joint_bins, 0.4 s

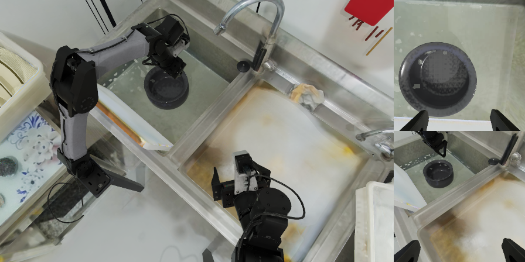R joints 27 69 58 -24 -20 -16, 301 -84 312, 52 66 -54, 80 -61 2, 91. L joints 2 124 102 -50 0 -1, 488 329 135, 29 1 -96, 5 -100 0, 68. Camera 165 -77 901, 24 21 -95, 66 -75 0

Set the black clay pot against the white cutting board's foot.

127 127 128 127 130 128 255 128 128 128 128 128 128 187
